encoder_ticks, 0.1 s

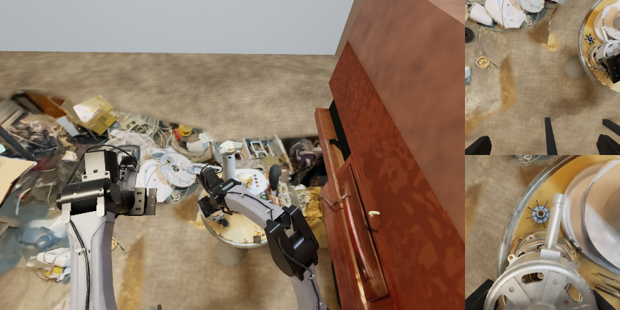R joints 39 121 96 -41 6 9, 398 72 77, 37 17 -91, 47 -88 3, 76. L joints 13 76 98 -85 7 11, 272 273 311, 46 -2 -89, 0 -100 2, 92. Camera -62 26 893, 66 -3 -75, -2 -100 2
2496,3421,3135,1584,2121,2146,76,2196,2914,3164,1087,2132,2171,92

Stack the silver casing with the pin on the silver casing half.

2489,3427,3125,1622,2099,2129,66,2196,2914,3164,1087,2132,2171,92
